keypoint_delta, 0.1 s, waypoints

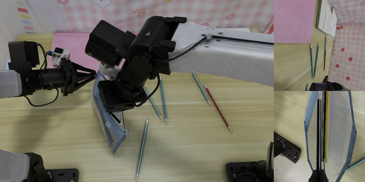R -56 450 204, -38 92 -12, 85 39 35, 6. L -134 496 344, 85 38 38, 34 -93 17, 16. Camera 596, 1 87 50, 100 -1 0

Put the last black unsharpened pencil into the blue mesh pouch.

R500518503504504511494498506 L500500500494515497505485503
